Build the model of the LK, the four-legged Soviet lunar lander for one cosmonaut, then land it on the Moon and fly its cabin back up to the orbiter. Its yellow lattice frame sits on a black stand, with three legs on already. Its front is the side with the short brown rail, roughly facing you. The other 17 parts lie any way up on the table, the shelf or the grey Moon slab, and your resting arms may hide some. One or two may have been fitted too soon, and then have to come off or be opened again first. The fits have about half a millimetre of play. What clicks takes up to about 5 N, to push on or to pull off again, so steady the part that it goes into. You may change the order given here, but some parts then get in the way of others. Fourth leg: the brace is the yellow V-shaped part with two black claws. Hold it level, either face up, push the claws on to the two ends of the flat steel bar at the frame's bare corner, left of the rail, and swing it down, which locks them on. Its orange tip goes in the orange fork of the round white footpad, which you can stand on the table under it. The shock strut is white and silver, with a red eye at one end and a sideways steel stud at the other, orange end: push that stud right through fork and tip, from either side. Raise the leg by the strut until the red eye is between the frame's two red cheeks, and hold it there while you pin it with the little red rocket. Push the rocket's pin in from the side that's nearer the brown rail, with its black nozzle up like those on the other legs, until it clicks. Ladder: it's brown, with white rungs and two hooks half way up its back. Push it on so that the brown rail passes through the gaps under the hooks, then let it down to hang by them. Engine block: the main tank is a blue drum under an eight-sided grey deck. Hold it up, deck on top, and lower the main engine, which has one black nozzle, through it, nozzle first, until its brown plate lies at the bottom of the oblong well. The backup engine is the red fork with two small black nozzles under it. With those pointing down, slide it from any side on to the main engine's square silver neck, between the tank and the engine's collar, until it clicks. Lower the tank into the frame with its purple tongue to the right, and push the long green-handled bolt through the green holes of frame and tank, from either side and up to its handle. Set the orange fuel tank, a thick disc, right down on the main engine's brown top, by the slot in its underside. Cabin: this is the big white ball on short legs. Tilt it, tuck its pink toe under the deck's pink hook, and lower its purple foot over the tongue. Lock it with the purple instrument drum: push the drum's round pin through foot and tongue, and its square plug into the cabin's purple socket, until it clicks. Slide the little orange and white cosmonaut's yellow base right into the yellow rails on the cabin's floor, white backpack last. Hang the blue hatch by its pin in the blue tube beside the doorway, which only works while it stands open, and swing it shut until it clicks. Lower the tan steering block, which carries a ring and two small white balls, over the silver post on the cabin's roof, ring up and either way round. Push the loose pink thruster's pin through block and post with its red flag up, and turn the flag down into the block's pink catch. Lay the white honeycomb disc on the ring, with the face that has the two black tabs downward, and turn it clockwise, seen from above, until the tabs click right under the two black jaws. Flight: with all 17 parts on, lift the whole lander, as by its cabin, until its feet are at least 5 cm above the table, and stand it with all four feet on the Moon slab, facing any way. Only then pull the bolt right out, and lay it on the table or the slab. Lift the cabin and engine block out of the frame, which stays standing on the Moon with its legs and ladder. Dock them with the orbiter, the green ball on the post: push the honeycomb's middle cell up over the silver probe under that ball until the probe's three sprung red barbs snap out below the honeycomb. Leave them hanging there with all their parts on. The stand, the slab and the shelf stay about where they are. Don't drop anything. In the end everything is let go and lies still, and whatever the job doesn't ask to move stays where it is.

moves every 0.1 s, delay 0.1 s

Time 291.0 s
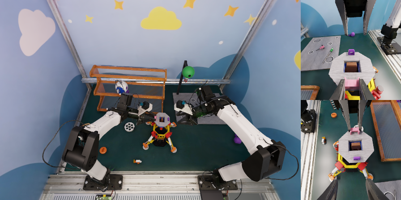C550 R540658345429570508511500599044 L512664351596526495494504400024

L501500490495503498490
L501500490495503498490
L501500490495504498490
L501500490495504498490
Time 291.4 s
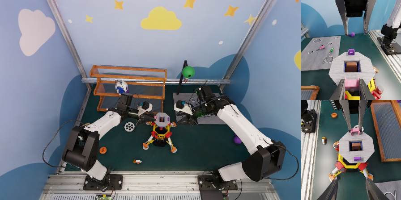C550 R540658345429570508511500599044 L512664351596526495494504400024

L501500490495504499490
L501500490495503499490
L501500490495503499490
L501499491495503499490
L501500491495503499490
L501500491495503499490
L501500491495503499490
L501499491495503499490
L501500491495503499490
L501499491495503499490
L501499492496503499490
L501499492496503499490
L501499492496503498490
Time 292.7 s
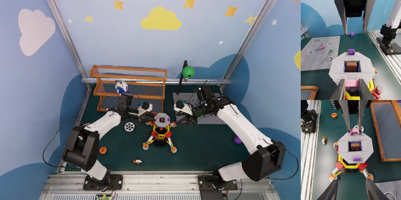C550 R540658345429570508511500599044 L512664350596526495494503400024

L501499492496503498490
L501499492496503499490
L501499493496503499490
L501500493496503499490
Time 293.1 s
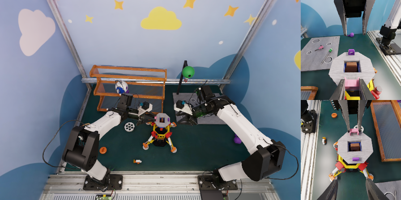C550 R540658345429570508511500599044 L512664350596526494493502400024

L501499493497502499490
L501499493497502499490
L501499493497502499490
L500498494497502499490
L500498494497502499490
L500499494497502499490
L500499494497502499490
L500498494497502499490
L500502494498502498490
L501506494498502498490
L501510494498502498490
L501512495498502498490
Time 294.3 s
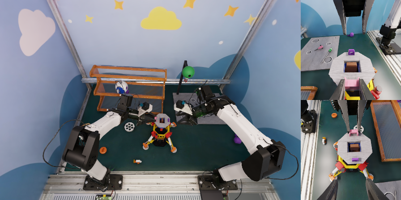C550 R540658345429570508511500599045 L512665350597526494493503400024

L501512495498502498490
L501512495498503498490
L501511494498503498490
L501510494498503498490
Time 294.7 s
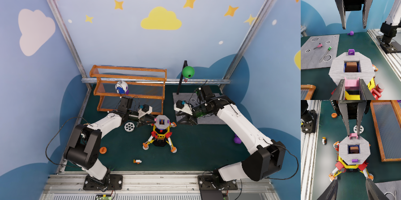C550 R540658345429570508511500599044 L512670350597525494493502400024

L501508494498502498490
L501507494498502498490
L501507493497502499490
L501509493496502499490
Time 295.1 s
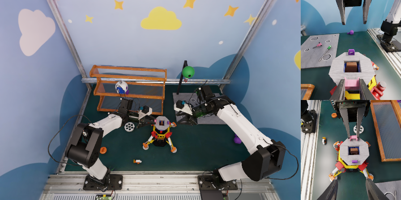C550 R540658345429570508511500599045 L512672350597525494493503400024

L501507493496502499490
L501505493496502499490
L501502494497502499490
L501501494497503499490
